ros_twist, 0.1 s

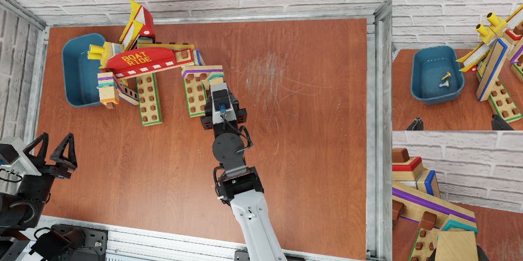R 467 -137 179, 95 24 -18, 24 -97 -2, 31. L 321 234 239, 94 3 -35, 3 -100 -1, 61. Camera 318 -181 696, 9 17 -98, 7 -98 -17

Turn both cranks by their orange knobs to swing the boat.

right_twist: {linear: {x: 0.000, y: 0.000, z: 0.000}, angular: {x: 0.00, y: 0.00, z: 0.00}}
right_gripper: {position: 0.000}
left_twist: {linear: {x: 0.004, y: -0.143, z: 0.031}, angular: {x: 0.19, y: 0.00, z: 0.10}}
left_gripper: {position: 0.062}
